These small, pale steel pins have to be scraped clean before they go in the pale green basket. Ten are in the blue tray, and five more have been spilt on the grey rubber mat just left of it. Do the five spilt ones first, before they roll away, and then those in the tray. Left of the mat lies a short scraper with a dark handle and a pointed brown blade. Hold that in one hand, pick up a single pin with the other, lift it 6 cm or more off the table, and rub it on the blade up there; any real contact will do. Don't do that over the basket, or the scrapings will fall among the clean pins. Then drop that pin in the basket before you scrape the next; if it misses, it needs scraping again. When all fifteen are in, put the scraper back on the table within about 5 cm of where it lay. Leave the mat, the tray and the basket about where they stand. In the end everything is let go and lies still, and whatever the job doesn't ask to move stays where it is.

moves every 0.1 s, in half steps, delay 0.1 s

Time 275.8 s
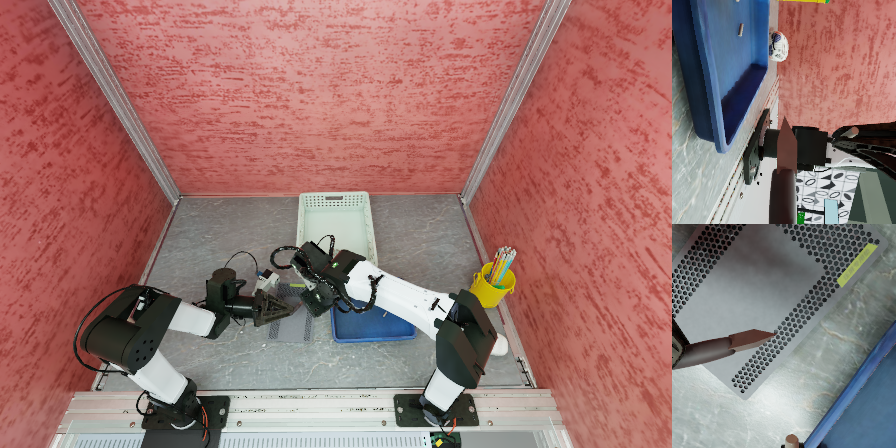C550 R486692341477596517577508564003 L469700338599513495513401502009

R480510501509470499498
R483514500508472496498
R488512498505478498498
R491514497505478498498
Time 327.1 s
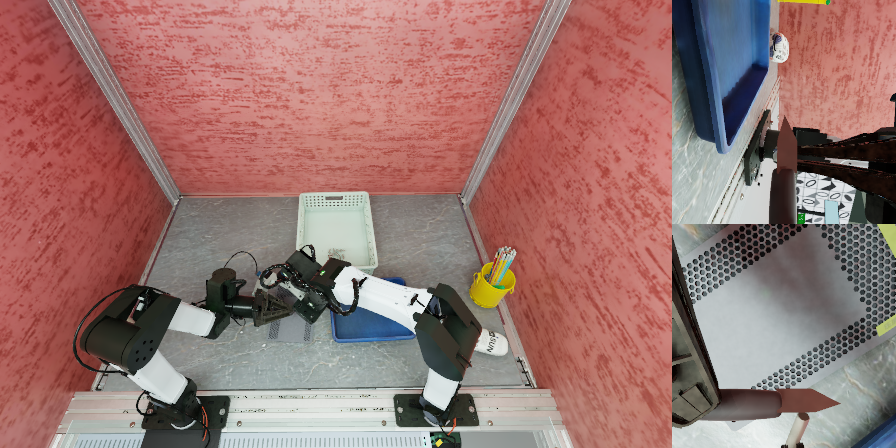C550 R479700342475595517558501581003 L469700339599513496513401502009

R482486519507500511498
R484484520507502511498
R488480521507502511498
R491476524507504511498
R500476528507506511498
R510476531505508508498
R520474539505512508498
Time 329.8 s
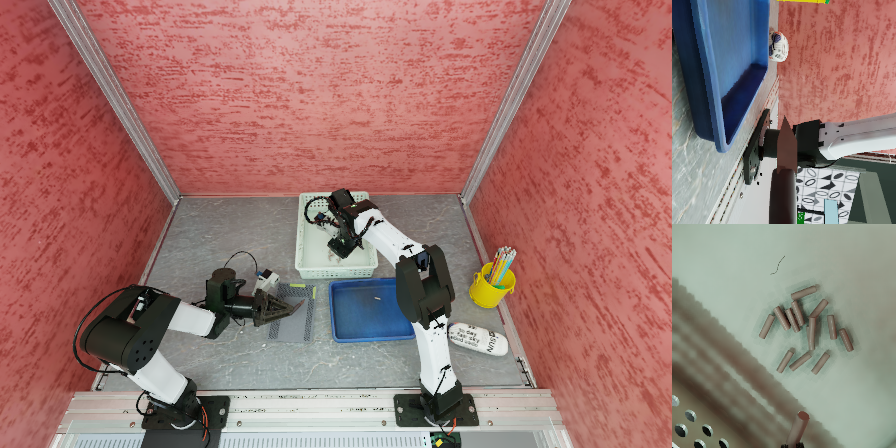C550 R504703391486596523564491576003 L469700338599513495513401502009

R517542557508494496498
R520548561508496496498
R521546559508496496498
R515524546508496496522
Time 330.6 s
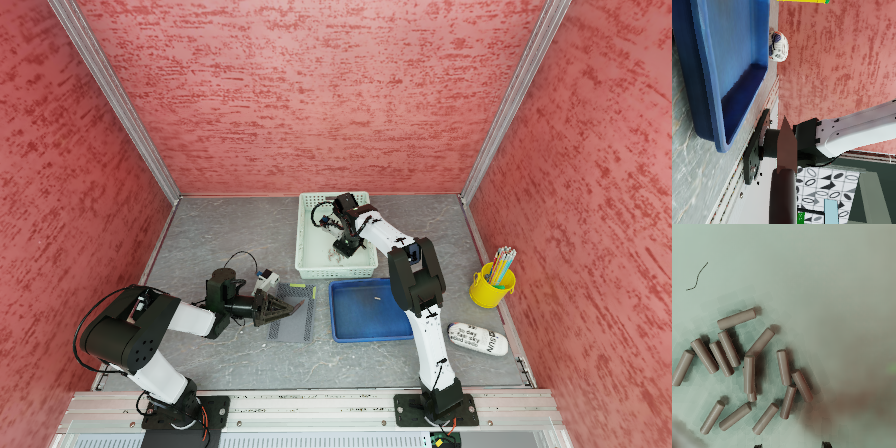C550 R507715400488596525562488577024 L469700338599513495513401502009

R502486513
R511470500
R518454485
R533420463499492497500
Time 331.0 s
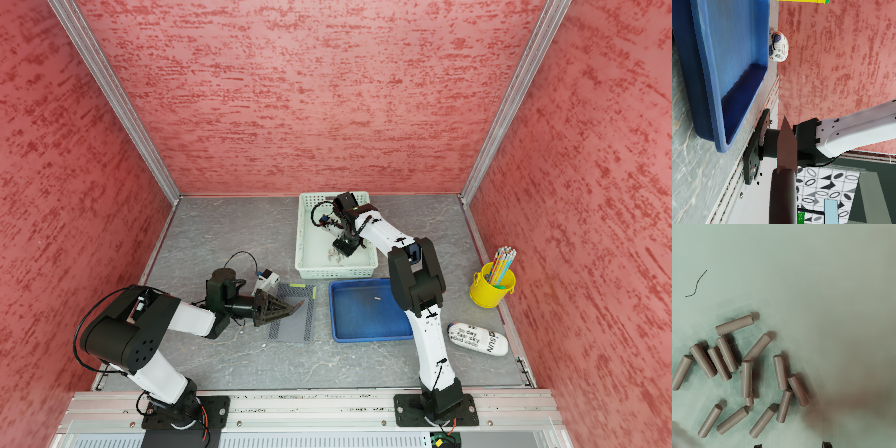C550 R507714401488596525562487578024 L469700338599513495513401502009

R544388444498488495500
R557366425496484492500
R566368407495482492500
R568410395489482490500
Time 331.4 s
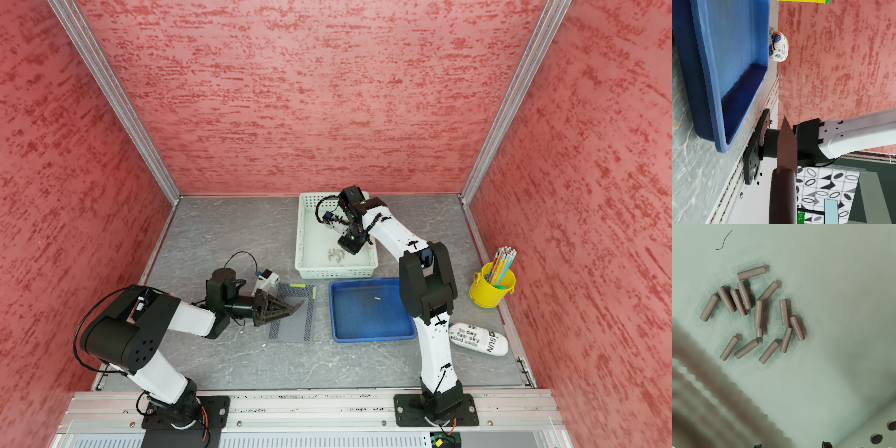C550 R512701394489596525558486580024 L469700338599513495513401502009

R569448393487484489500
R565476398484484490500
R548486428488488491500
R543492435491488495500
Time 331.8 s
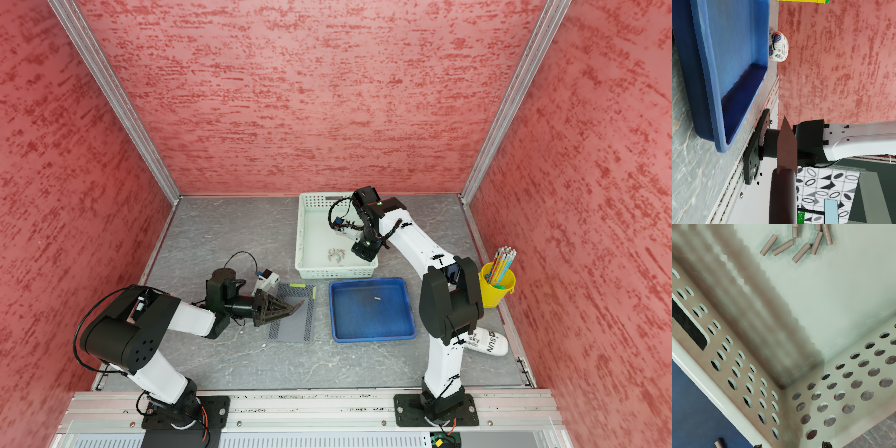C550 R521693380492598520552487584024 L469700338599513495513401502009

R543498430495488496500
R552506417493486495500
R538494444499488497500
R530508460503488499500
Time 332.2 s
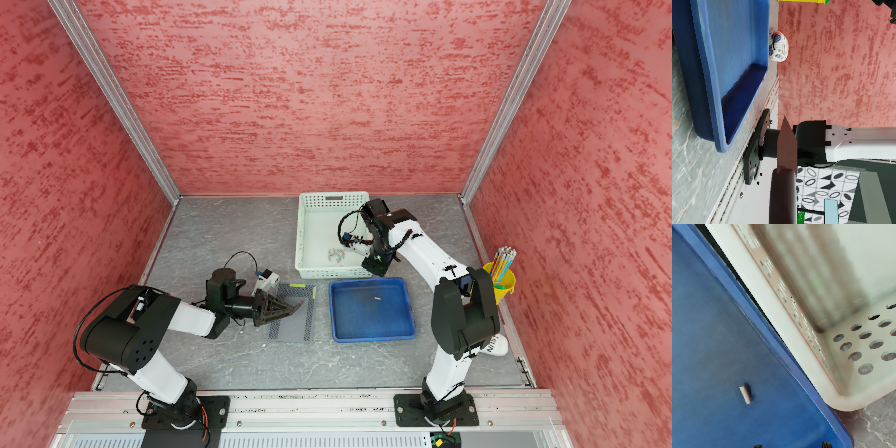C550 R527696368495599513548491587024 L469700338599513495513401502009

R526530463501488498500
R535552451497486497500
R526530469501490498500
R518526485504490499500
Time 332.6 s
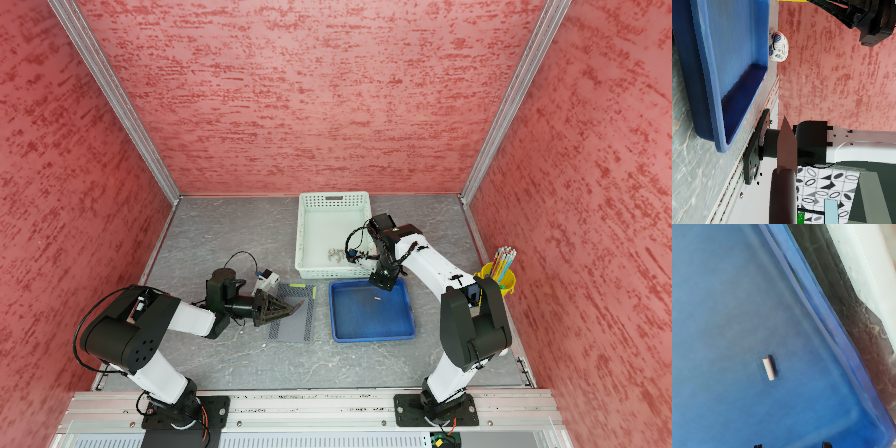C550 R532703360496600509544493590024 L469700338599513495513401502009

R510524495506490500500
R512534491504490499500
R512526491503492499500
R505516504504486499500
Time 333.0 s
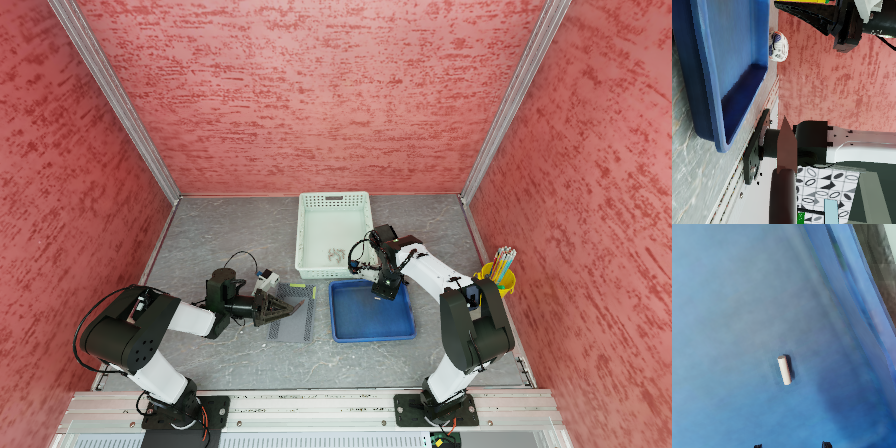C550 R533710358497600509540493591024 L469700338599513495513401502009

R498512510506482500500
R497512509504480499500
R499518504503480499500
R498520499501482498500
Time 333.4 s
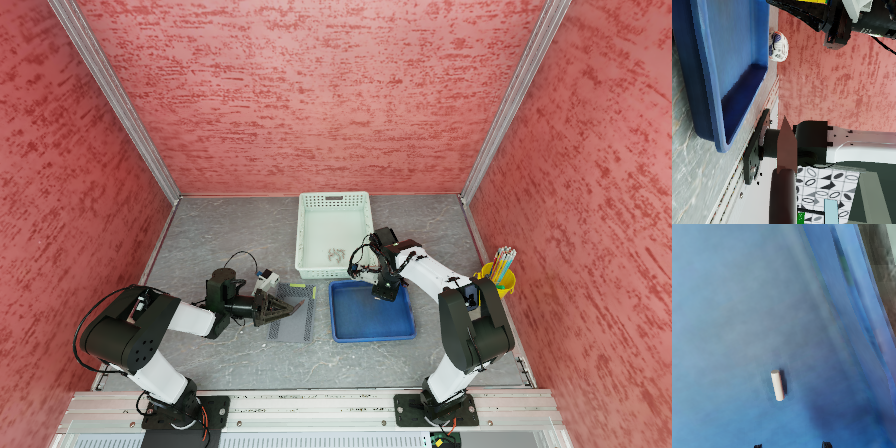C550 R533712359496599512535490593024 L469700338599513495513401502009

R499520497499482497500
R499518497499484497500
R498516499499484497500
R497516497499486497500
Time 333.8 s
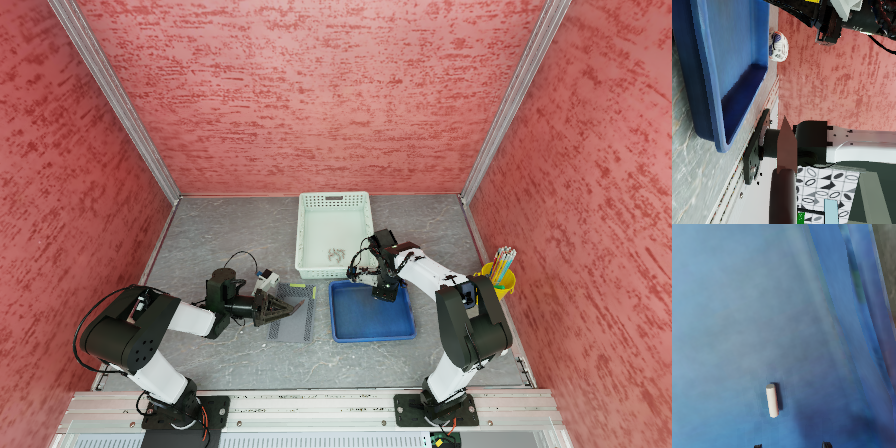C550 R533715360496599513529488595024 L469700338599513495513401502009

R498514495498488499500
R498510493496490499500
R501506492496492499500
R501504492496494499500
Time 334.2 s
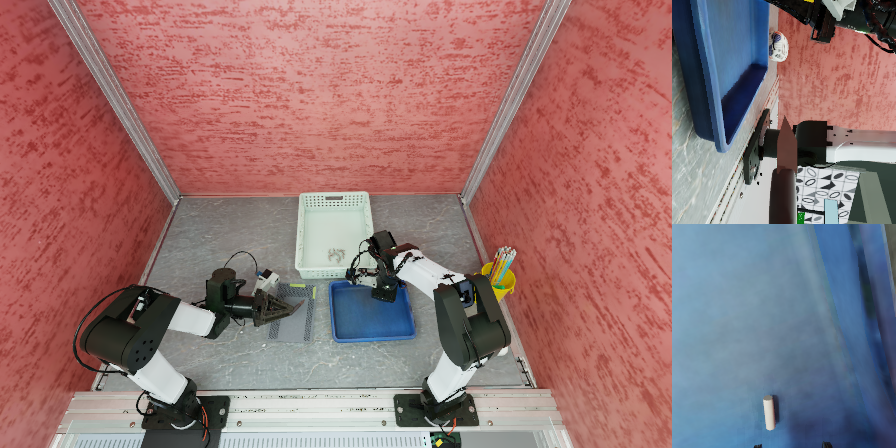C550 R532716361496599514525487596024 L469700338599513495513401502009

R501504492496494499500
R501504492496496499500
R502504490496496499500
R502504490496496499500
R502504490494496498500
R502504490494496500500
R502504490494496500500
R502502490496496501500
R502502490496496501500
R502502490496496501500
R501510485492496499500
R501518479488494498500
R502524477484494496500
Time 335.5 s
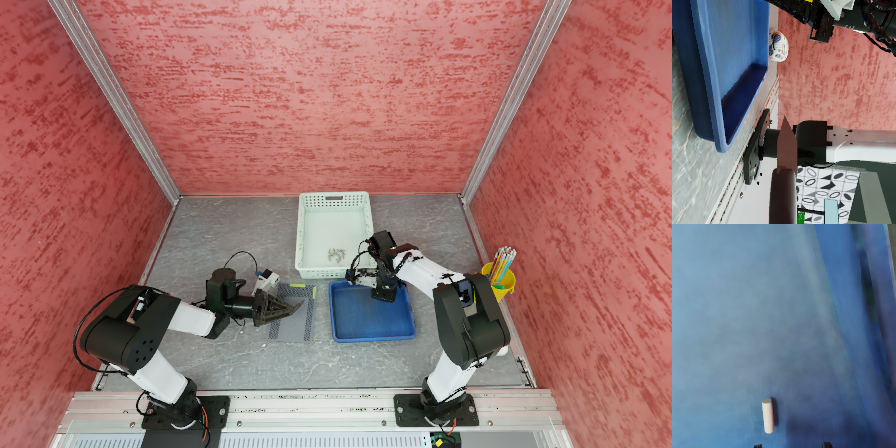C550 R532717361496599514524487596024 L469700338599513495513401502009

R503526475482494496500
R503522475484496496500
R502518477486496497500
R501514481488496498500
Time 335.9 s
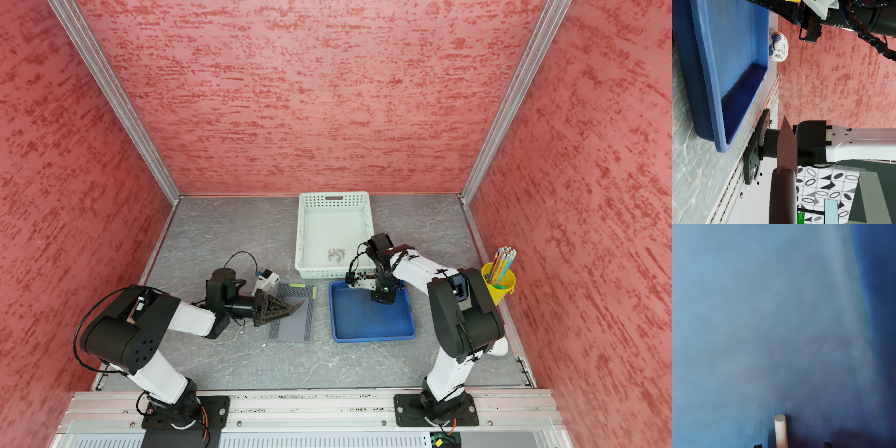C550 R532720360498600509524491597024 L469700338599513495513401502009

R502514482488496498500
R503516480488496498500
R503516480488496498500
R503516480488498498500
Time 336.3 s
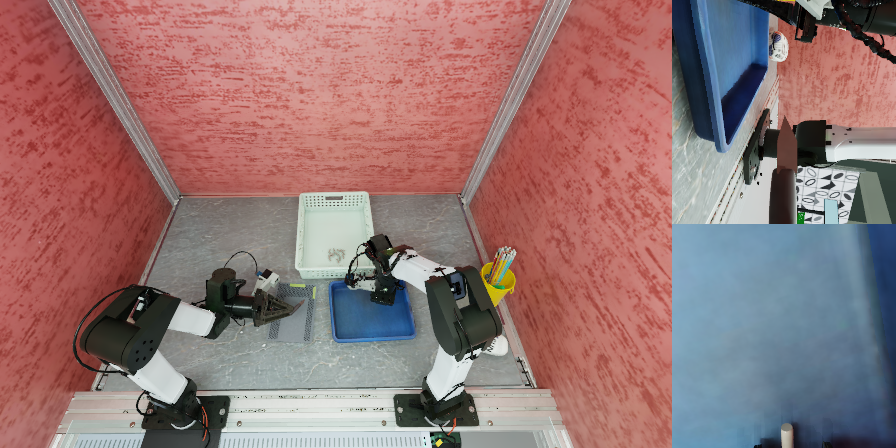C550 R532722359498600508524493597024 L469700338599513495513401502009

R504516482488498498500
R504516482488498498476
R504516482488498498476
R505514487491498497492
R504514489492498497500
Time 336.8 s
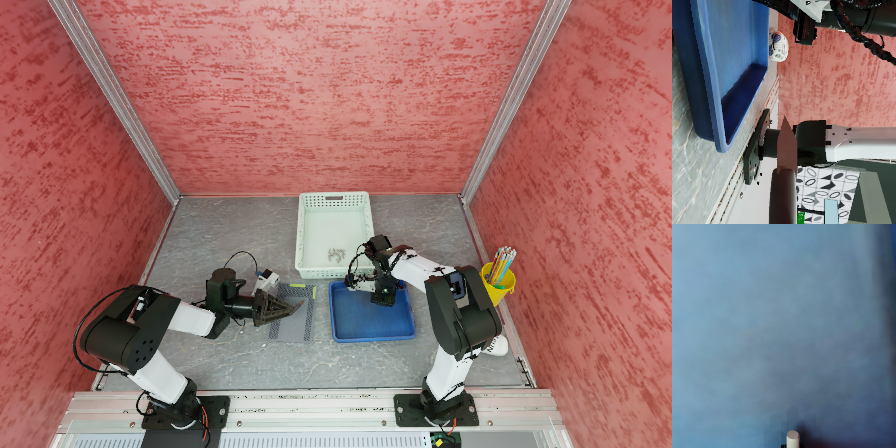C550 R532722358498600506523495597003 L469700338599513495513401502009

R504514489492498497500
R504514489492498497500
R504496489492498497498
R502478488492500499498
R485446484495502502498
R469416480499504508498
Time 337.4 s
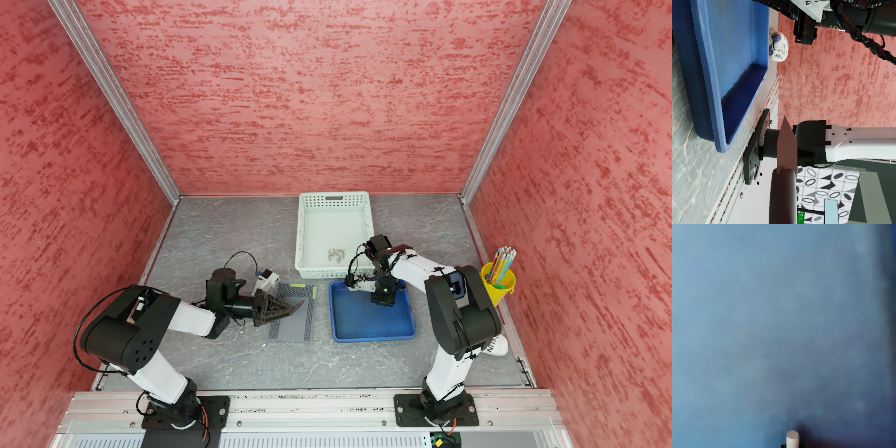C550 R532721358498600505523495597003 L469700338599513495513401502009

R436400470503506514498
R414392460506510519498
R408406456503512520498
R414424456501514520498
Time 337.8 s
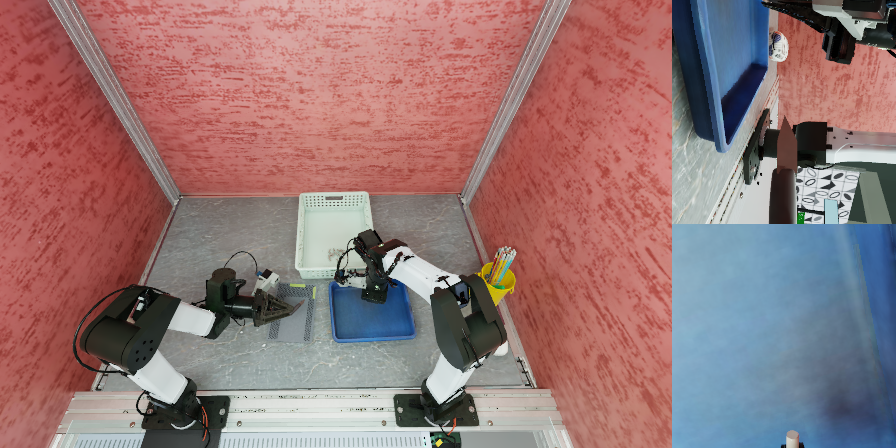C550 R522710355494599509523493597003 L469700338599513495513401502009

R426438458500516517498
R427440461500516517498
R423434465504516518498
R424432470503516520498
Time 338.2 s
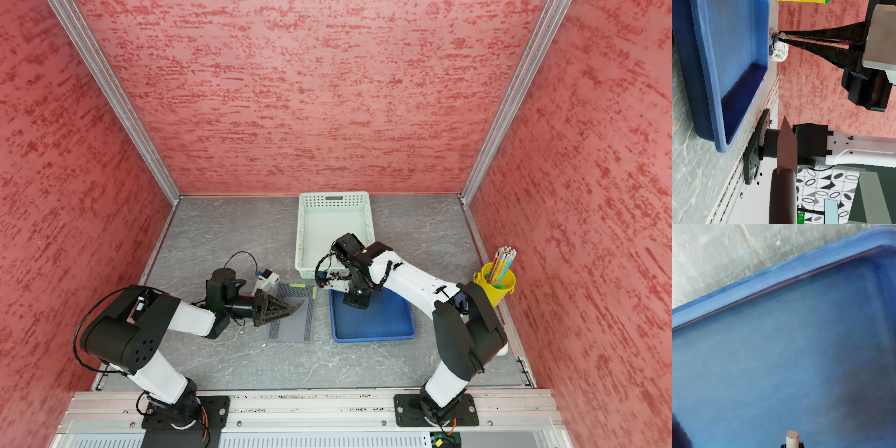C550 R509704349490599510527493596003 L469700338599513495513401502009

R424430470505516521498
R424430470506516519498
R426432469506514519498
R431434473506514517498
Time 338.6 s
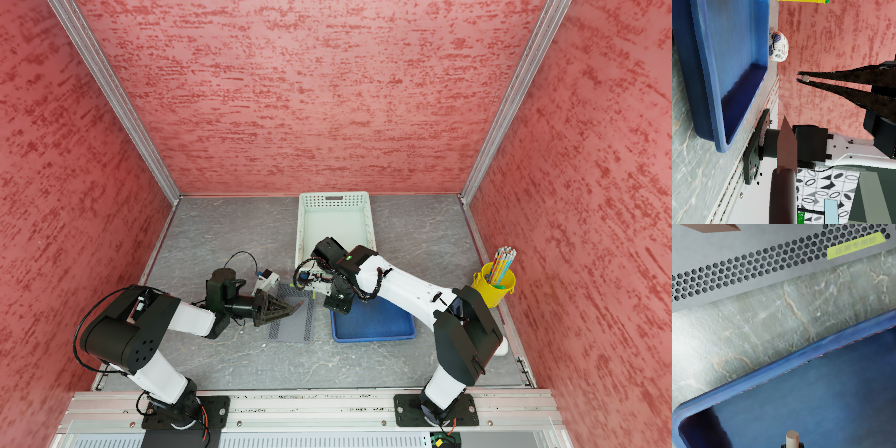C550 R496698345483598513531493595003 L469700338599513495513401502009

R442440479505514515498
R452448485504514512498
R464472493500522511498
R476496502495528509498
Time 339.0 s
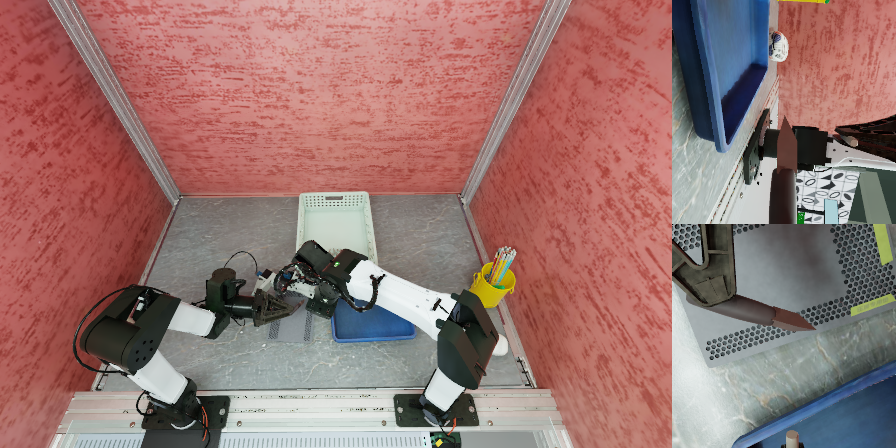C550 R486691341477596516536493593003 L469700338599513495513401502009

R485508505493528508498
R484506509497526509498
R482502508498522510498
R483506505498520510498
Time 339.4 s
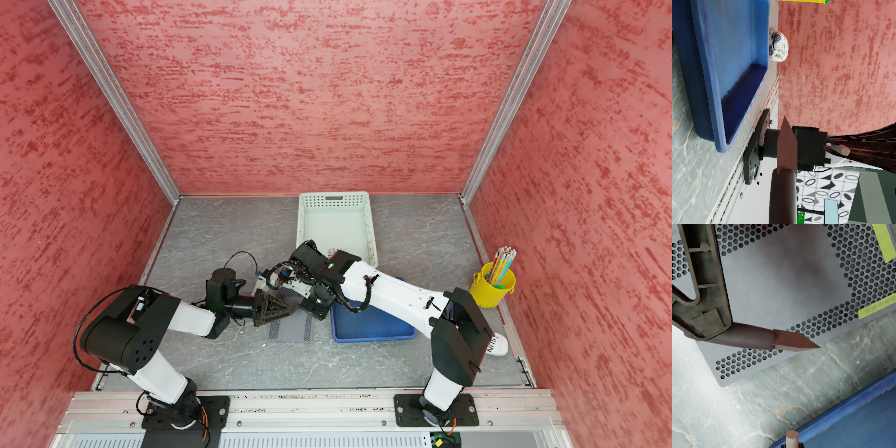C550 R484693341477596516547497588003 L469700338599513495513401502009

R490506505498516506498
R492508504498514506498
R490506505498514506498
R490504503498514506498
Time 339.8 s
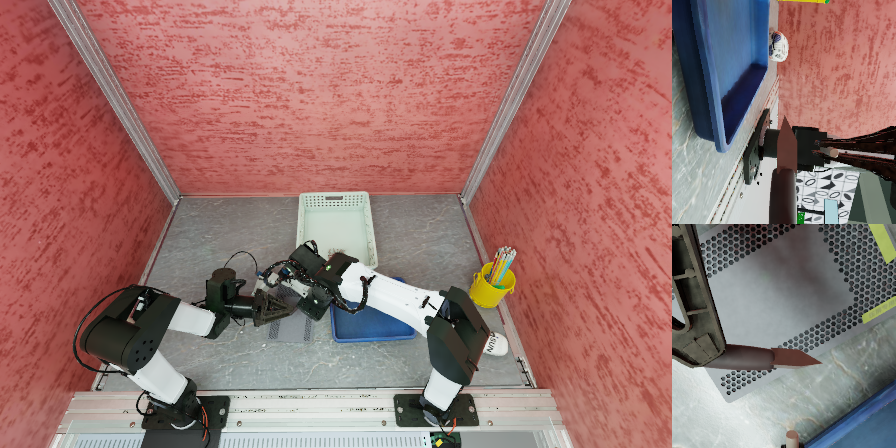C550 R482695341476596516553499585003 L469700338599513495513401502009

R490504503498512506498
R493500502501508504498
R496498501501504504498
R497496501
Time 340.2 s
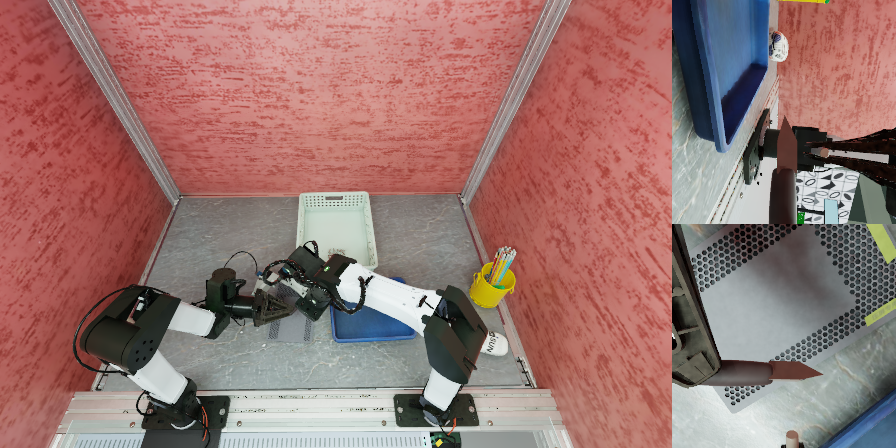C550 R481696341475595517558501582003 L469700338599513495513401502009

R497496501
R497494501
R497494501
R499494502
R499494502
R499494502
R499494502
R499494502
R498494499
R498494499
R497508501498502499498
R496522505497502497498
R495530507496502494498
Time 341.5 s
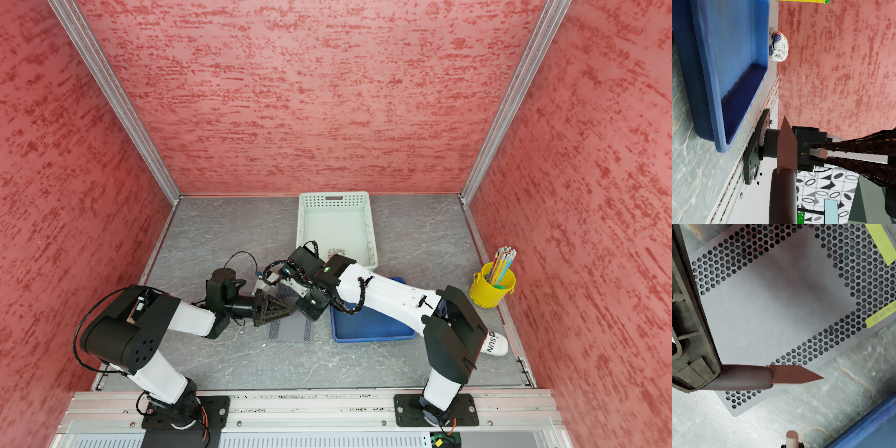C550 R481696342475595517558501581003 L469700338599513495513401502009

R495534507496502494498
R484516513501500503498
R473496520509500512498
R468488522510500514498
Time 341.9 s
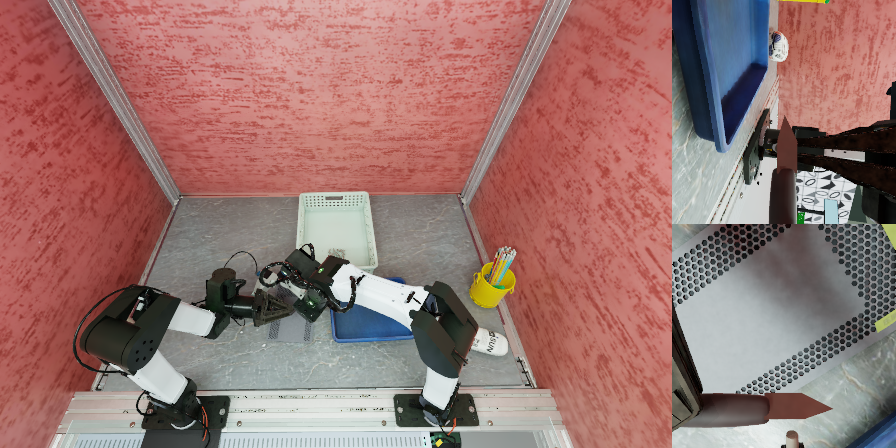C550 R480701343477596515558501581003 L469700338599513495513401502009

R471488521510500514498
R473488520510500512498
R473488522510500514498
R475488523508500514498
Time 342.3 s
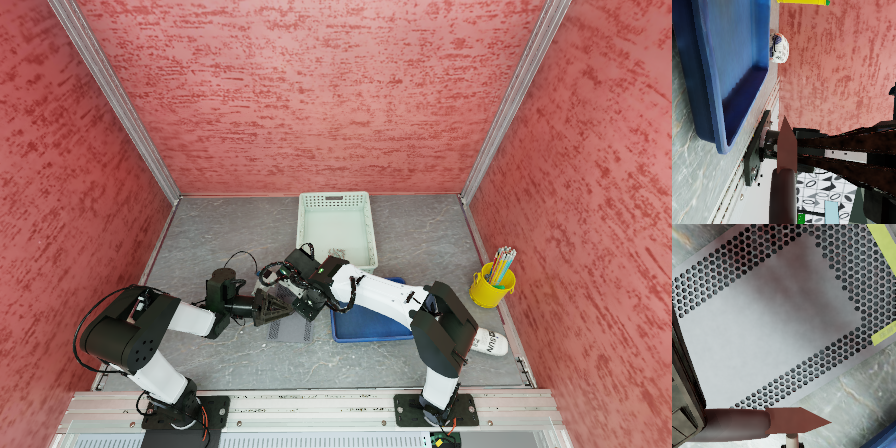C550 R479701344475595517558501581003 L469700339599513496513401502009

R475488523508502514498
R477484523508502514498
R478480526510502514498
R483476528510504514498
R487474529510504514498
R496472535509508512498
R505472538509510512498
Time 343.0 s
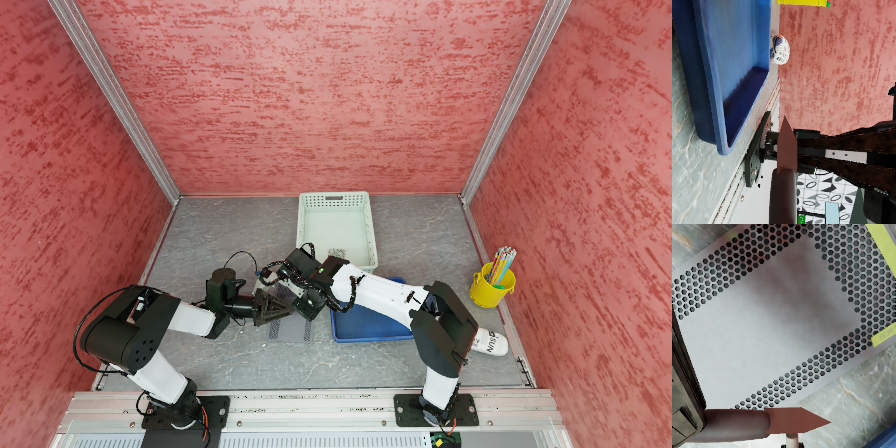C550 R479701344475595517559501581003 L469700339599513496513401502009

R517470547509514510498
R526470552510516508498 L501500496
R533458561510514508498
R539448563509510505498 L501502504
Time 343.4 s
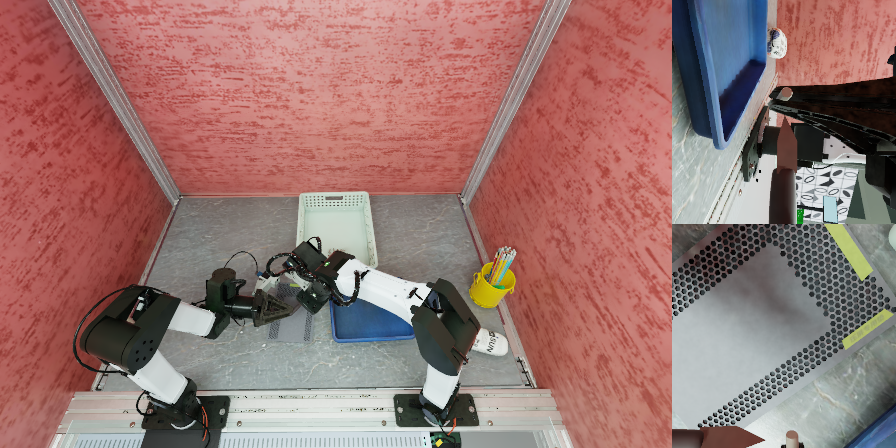C550 R482701349474595519564502577003 L469699338599512494512401502009

R539444574507510505498 L500504506
R537442580505510504498 L501504509501494504492
R537454580502512501498 L500504511501494504492
R536478575497512497498 L500506511501494504492
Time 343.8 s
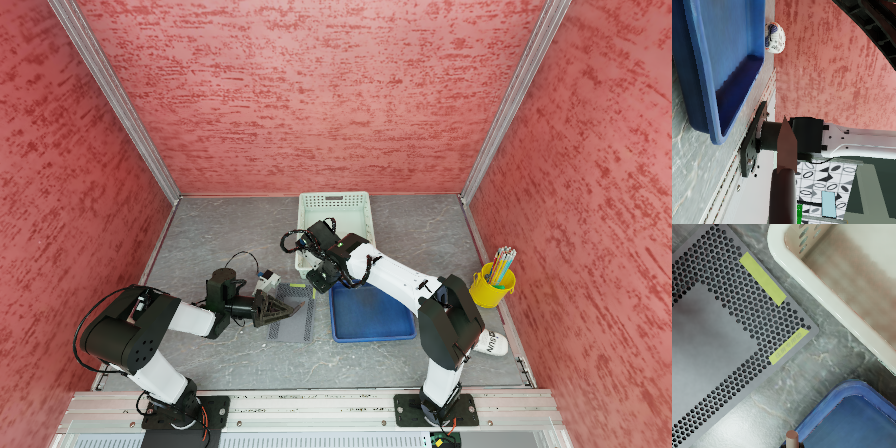C550 R488693362474593526571500570003 L469699337599511492512401502009

R535496573493512495498 L500504513503494503492
R533500574492512497498 L500502513503494503492
R522496551494508498498 L500502513503494503492
R522500551496508499498 L500502513503494503492
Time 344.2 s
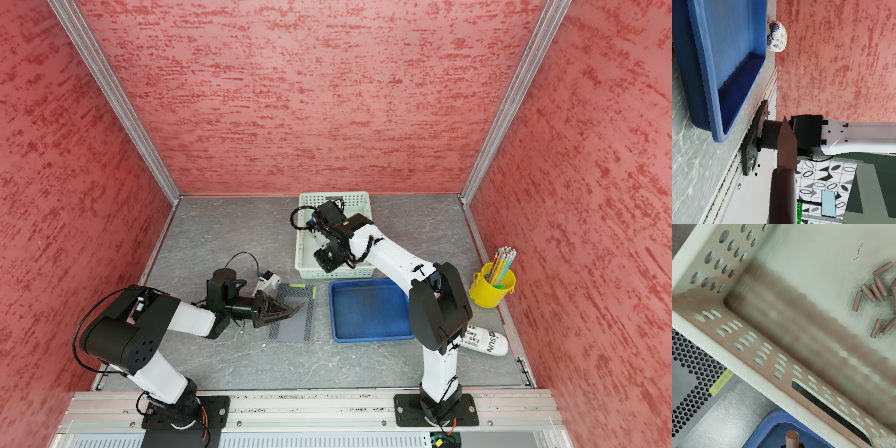C550 R494693376478594527578500563003 L469699337599512492512401502009

R523506553496508499498 L502502513503494503492
R525512571496512499498 L502500513503492503492
R524510556496510499498 L501500515503492503492
R525522549496510499498 L498502523507490505492
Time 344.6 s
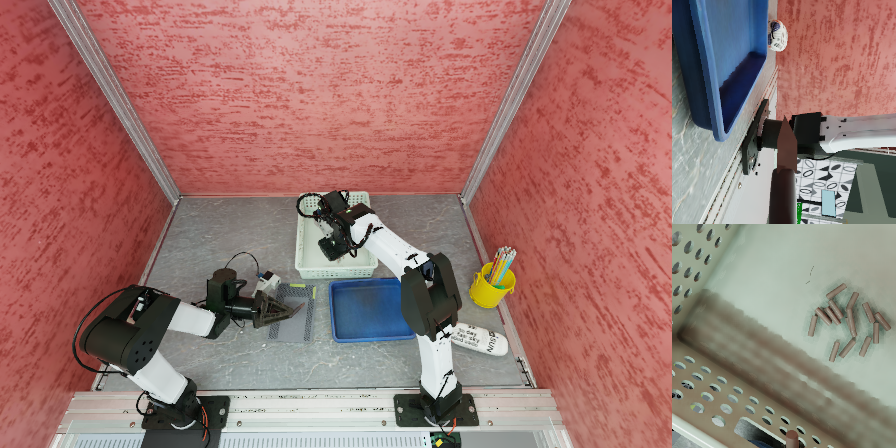C550 R497695386481594527582500557003 L469700337599512492512401503009

R523530547496512499498 L497504531512488507492
R525538560496514499498 L496506539516486508492
R521530553498512499498 L495506537514484507492
R523532553499514502498 L492512546519482511492
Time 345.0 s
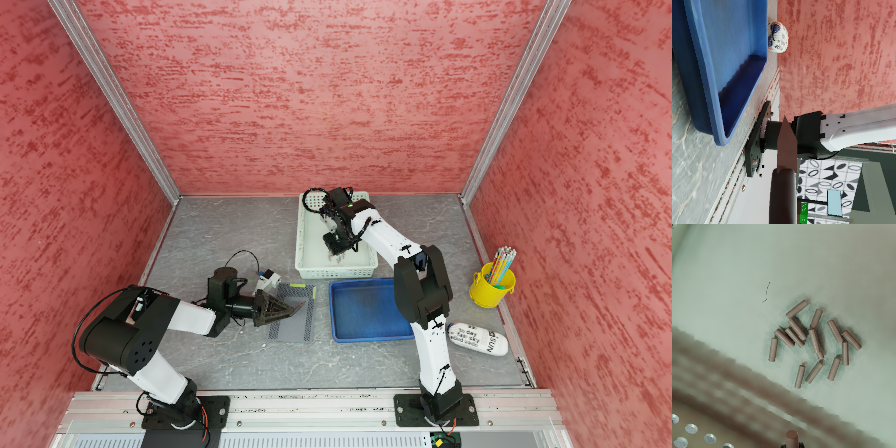C550 R501702393484595525585501552003 L470699338599513492512401499009

R521532554501516503498 L486516555523478513492
R519534564504518501498 L486516563526476516492
R515526552504514501498 L486514555520478514492
R515522546504512501498 L482518555524478517492
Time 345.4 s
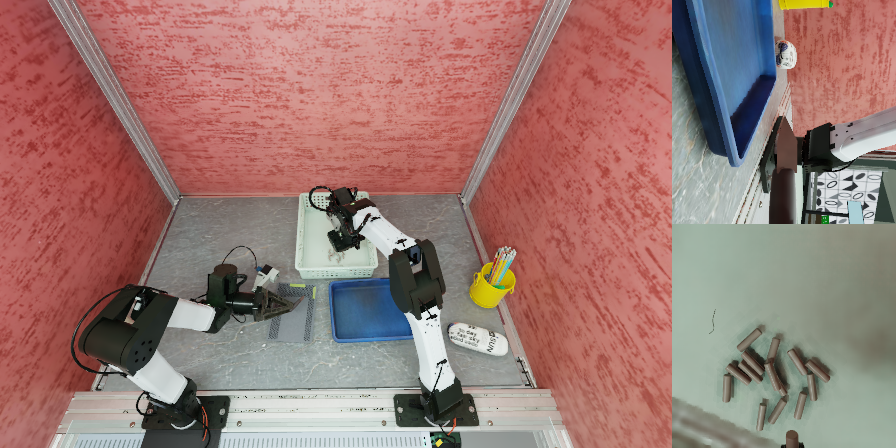C550 R504709400486596524589501546003 L469700342599516498515402490009

R513514541504510501498 L479520558527476520492
R511510545506510502498 L475518561528476521492
R512508536504510499498 L481514553524480517492
R510504525504506499522 L480516548521482518492
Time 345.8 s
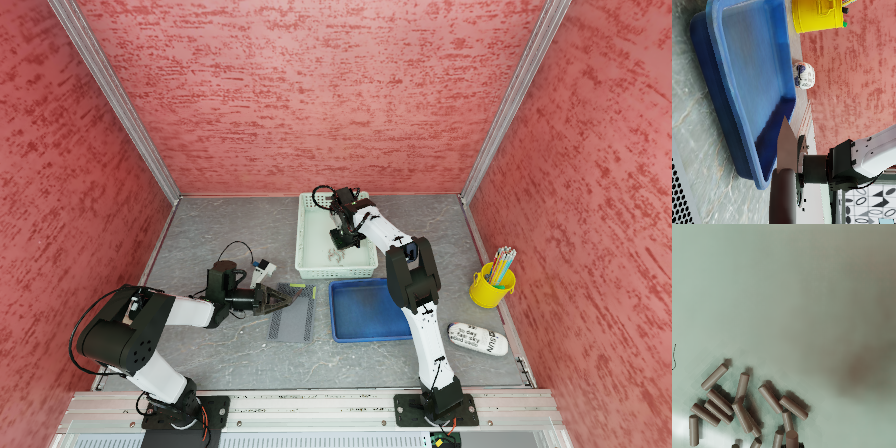C550 R506713404487596525591502542003 L467702347598521505521404481009

R506496517504504499522 L480516544519482518492
R503492516504502501515 L478516543517482517492
R503492514 L479514541517484517492
R503492514 L479512541517484517492
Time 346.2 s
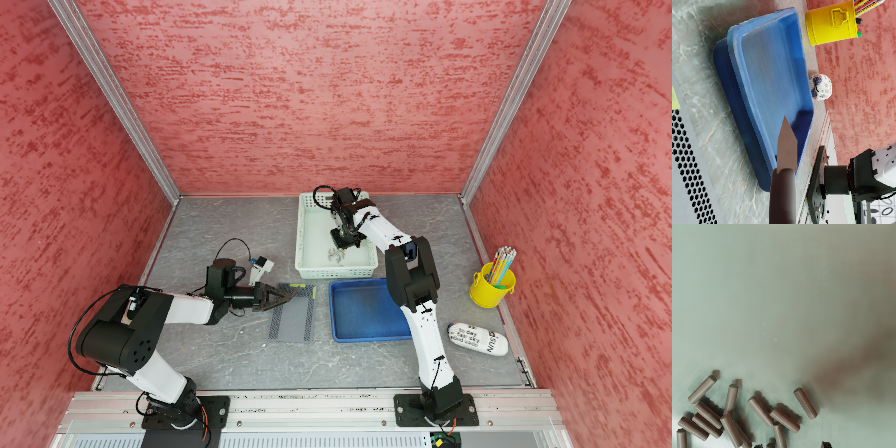C550 R506714405487596525591502541024 L466703350596525509526407475009

R504494512 L480510542517484517492
R504494512 L480510537515484516492
R504494512 L481508534512486513492
R504494512 L485504531509488510492
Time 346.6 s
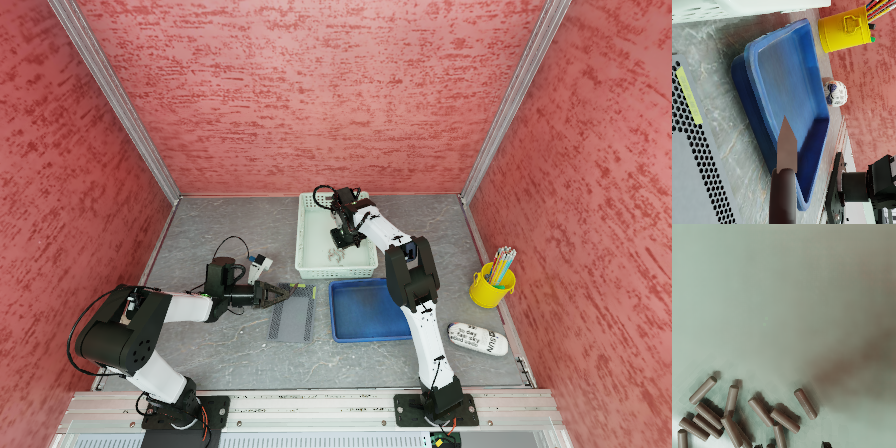C550 R506714405487596525591502541024 L464704353595528513531410470009

R504494512 L486502527507488509492
R504494512 L488502526505488508492
R504494512 L487504523504488508492
R505496510 L489504524505488508492
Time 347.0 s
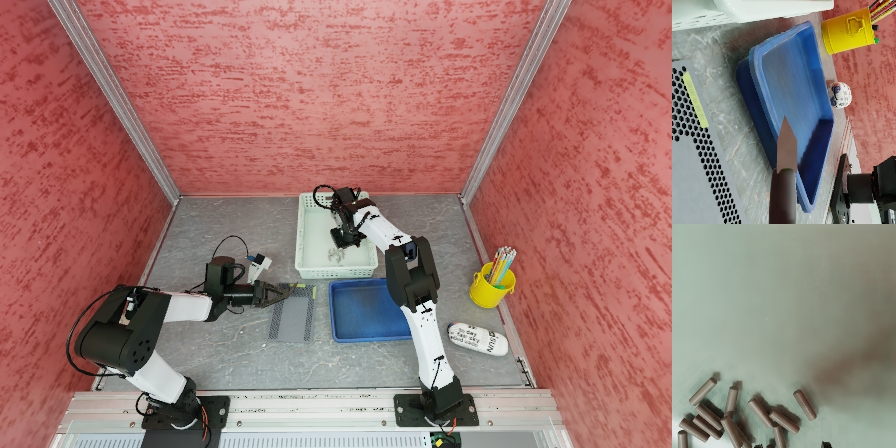C550 R506714406487596526591502541024 L464704353595529513532410469009

R504500506 L489502524504488508492
R503502503 L489502524506488507492
L487502523504490506492
L489502524504490506492
L489502524504490506492
L489502524504490506492
L489502524504490506492
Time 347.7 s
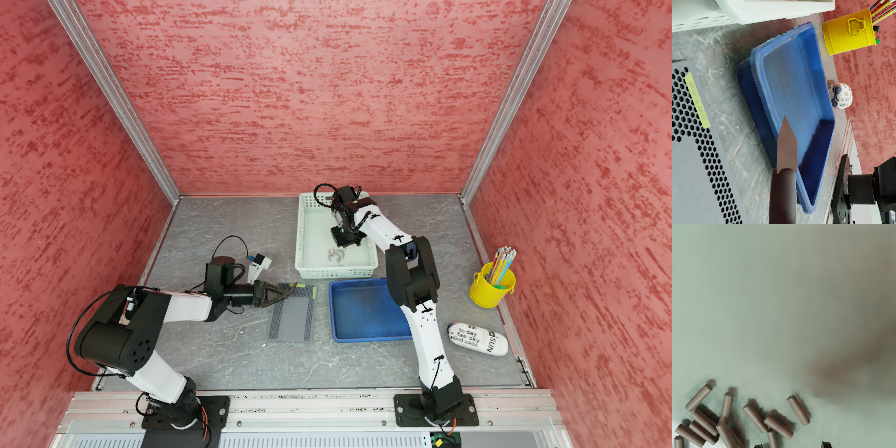C550 R507713407487595527591502540024 L464704354595529514532410469009

L490502522504490506492
L491504520504490506492
L493504512502492505492
L495504509502494505492
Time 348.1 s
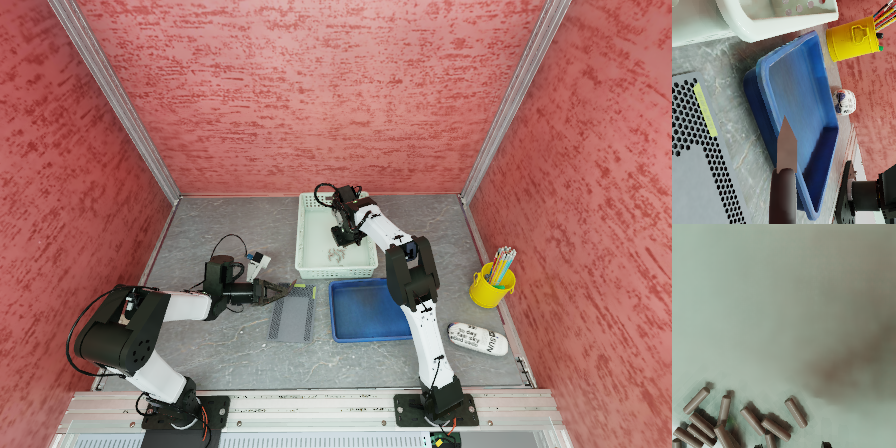C550 R507713407487595527592502540024 L463704355594530516533411469009

L495502509502496505492
L495502507
L495500507
L495500507
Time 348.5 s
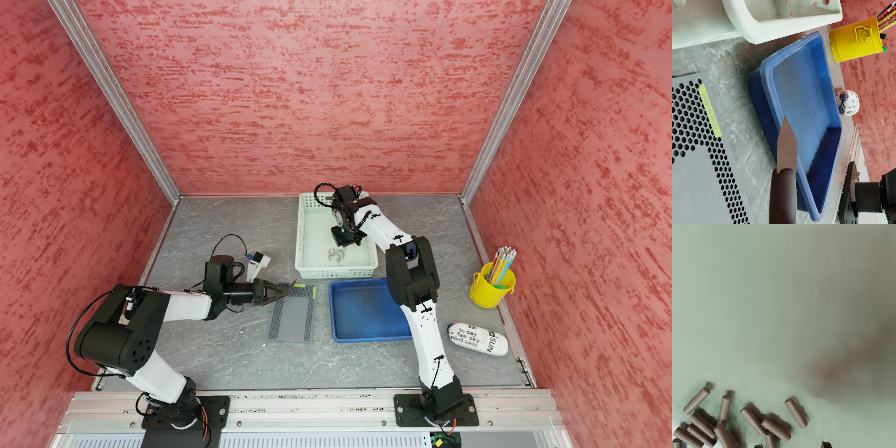C550 R507713407487595527592502540024 L463705356594531516534411469009

L495500507
L495500509
L495500509
L495498509
L497498508
L497498508
R498480495501500498533 L485504524513492511492
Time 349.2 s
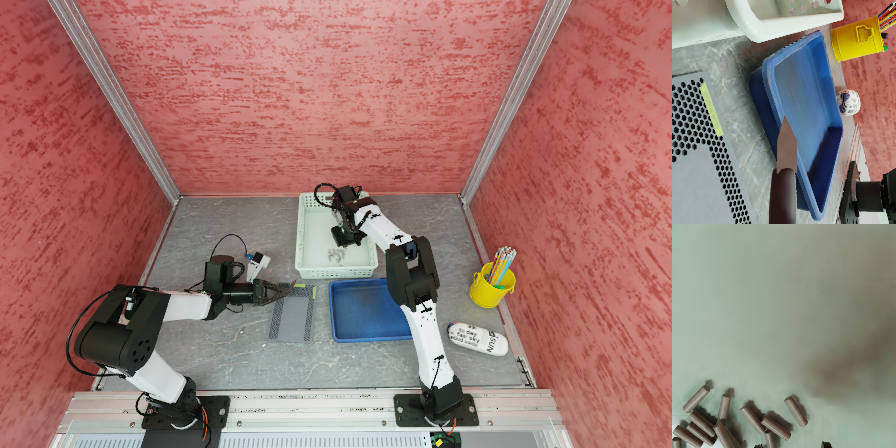C550 R507713407487596527592502540024 L463705355594531516535411469009

R496460492501500498533 L472510541524490522492
R494432487500500500517 L461514549531490531492
R492412482 L457516548533492533492
R493418478 L462518533527494531492
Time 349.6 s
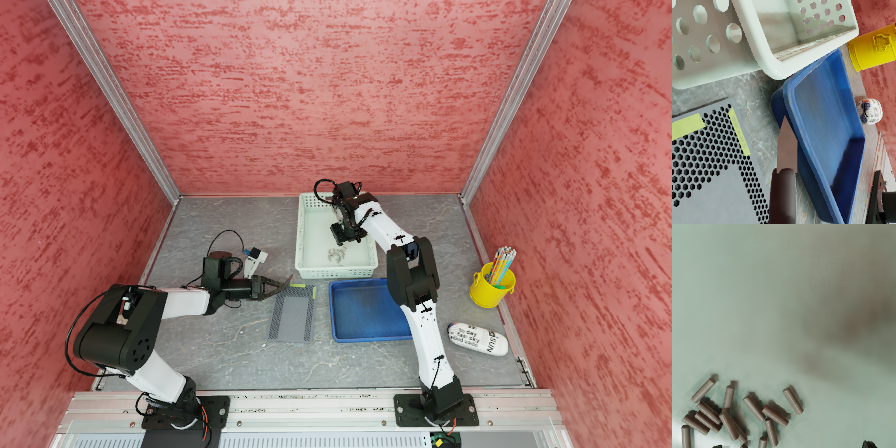C550 R507708407487595527592501540056 L459705361590536523542418461009

R490416464 L463522525522496532492
R486416452 L462522522522498534492
R481410446 L461518524522498532492
R476402438 L455516524525500537492
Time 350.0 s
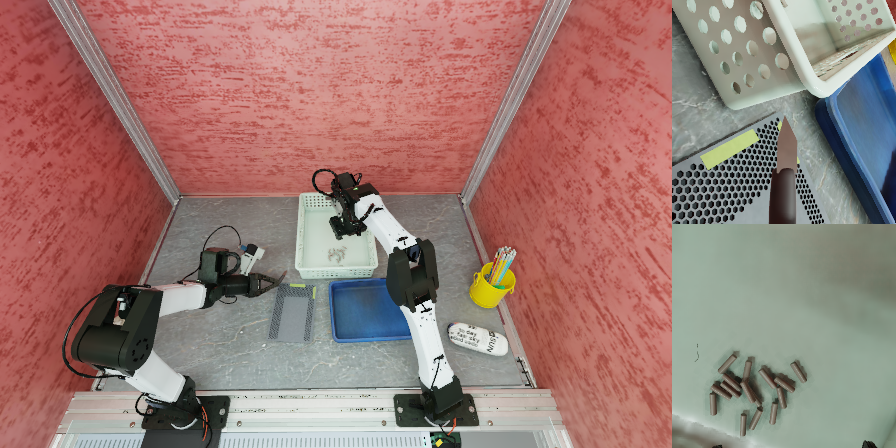C550 R506699405488596525592501539056 L454707366585545528553430452009

R474400426 L451518525525502541492
R480414437 L459514519519502535492
R483430443 L454514515520504537492
R487450448 L447518510519506541492
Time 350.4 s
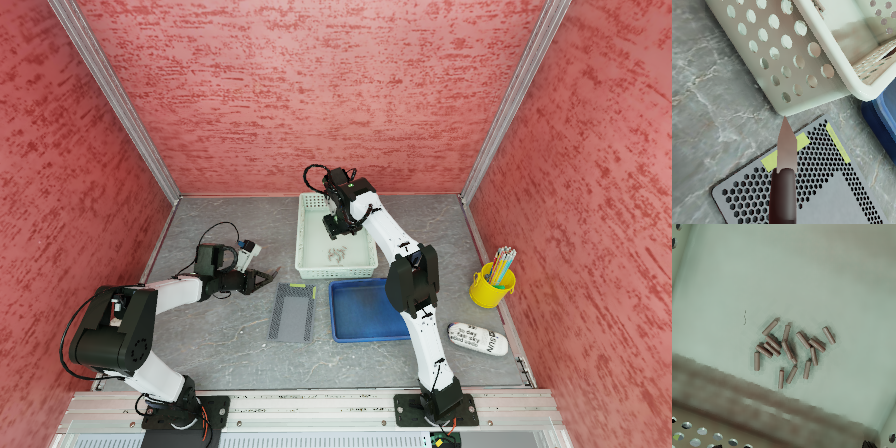C550 R501689397487596526591501541056 L448708370578554533562445444009

R494468459 L436516511521510548492
R498474471 L432514511520512550492
R501474479 L432514505519516552492
R502474482 L431516496515520552492
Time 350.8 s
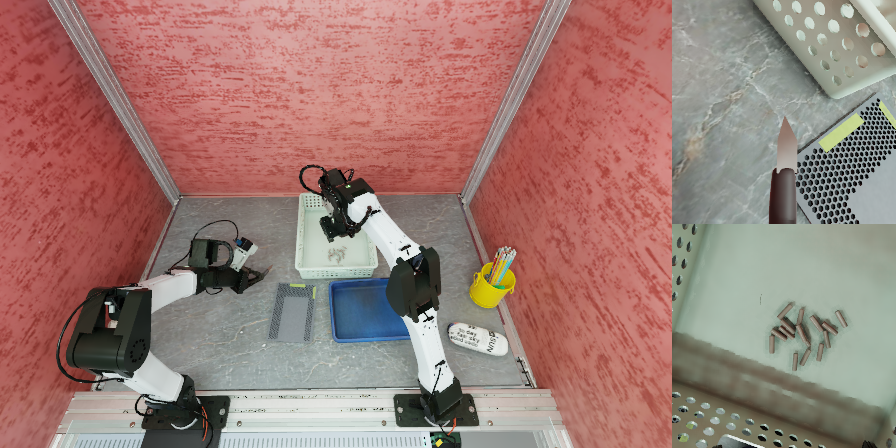C550 R500687394488596525592501540056 L440709373568564537568465436009

R502470484 L430516487510522553492
R501468485506500502500 L429512485509524552492
R501468485506500502500 L435510480506524547492
R501468485506500502500 L442508477504522542492
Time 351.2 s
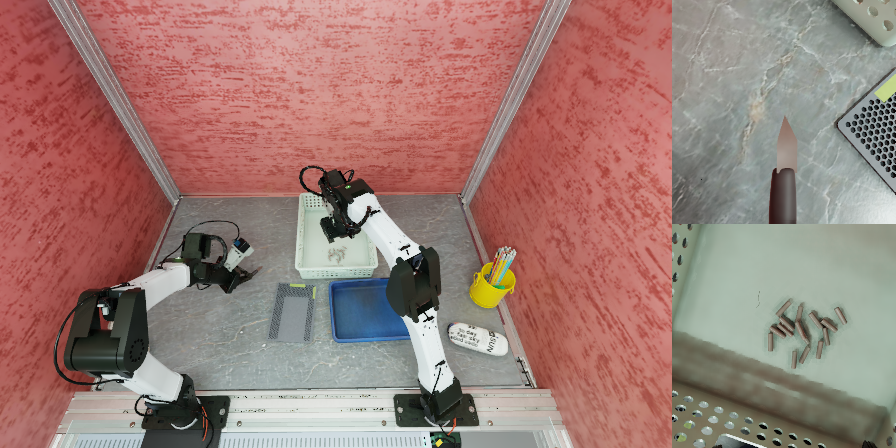C550 R500688393489596524592501539056 L431709374555575536567486427009

R501468485506500502500 L461508479500516530492
R499468485506500502500 L474514484499508521492
R498470489506500502500 L481520493498502512492
R498478489 L484522496499500508492
